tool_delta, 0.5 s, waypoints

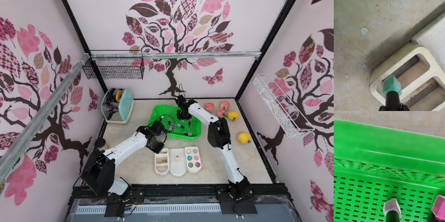R 114 827 629, 0 94 34, 100 0 1, 29. L -66 791 363, 16 97 16, 81 -4 -59, 14. Camera 887, -1 76 64, 100 1 0

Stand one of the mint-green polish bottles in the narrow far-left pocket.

R501499496500501500499 L500500515500496500486
